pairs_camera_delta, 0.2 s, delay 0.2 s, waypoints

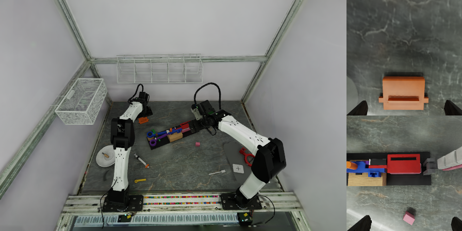R 146 56 855, -21 18 96, 92 -31 25, 92. L -230 1 1052, -18 29 94, 91 -31 27, 89. Camera 871, 1 -64 -77

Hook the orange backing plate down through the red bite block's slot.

R: position x=+0 y=+0 z=+0 rotation rx=+0.2 ry=-0.1 rz=+0.2 grip=+1 | L: position x=-6 y=+11 z=+27 rotation rx=-0.6 ry=+0.4 rz=+0.1 grip=+1
